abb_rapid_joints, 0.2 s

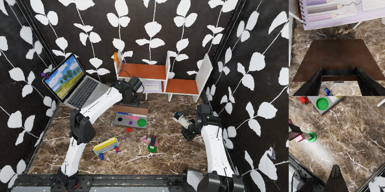R joints -10 66 57 -67 -20 -53, 226 -284 152, 29 29 -91, 71 -71 0, 0. L joints -39 129 129 -70 -12 -29, 422 11 157, 39 -5 -92, -14 -99 0, 76. Camera -131 -64 882, 65 -1 -76, 0 -100 2
T_ROB_R: MoveAbsJ [-10.1,65.6,57.0,-67.2,-20.0,-52.6], vmax, fine, tool0;
T_ROB_R: g_MoveTo 0.0;
T_ROB_L: MoveAbsJ [-39.1,128.9,129.1,-70.2,-12.4,-28.6], vmax, fine, tool0;
T_ROB_L: g_MoveTo 76.0;

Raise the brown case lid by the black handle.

T_ROB_L: MoveAbsJ [-39.4,127.6,128.1,-69.6,-12.6,-28.6], vmax, fine, tool0;
T_ROB_L: g_MoveTo 71.2;
